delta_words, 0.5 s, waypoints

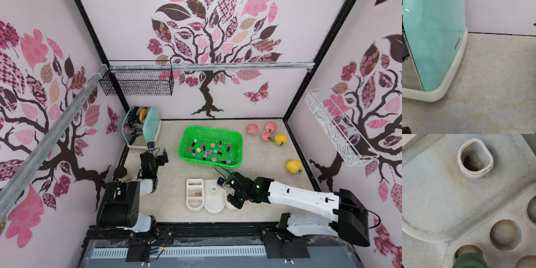R 136 804 275, -30 93 20, 54 -1 84, 27. L -264 769 520, -10 32 94, 99 0 11, 94. Camera 887, -1 76 64, 100 1 0

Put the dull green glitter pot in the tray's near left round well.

R right 4 down 18 near 4 tipnear 1 tipright 1 close 7 L right 0
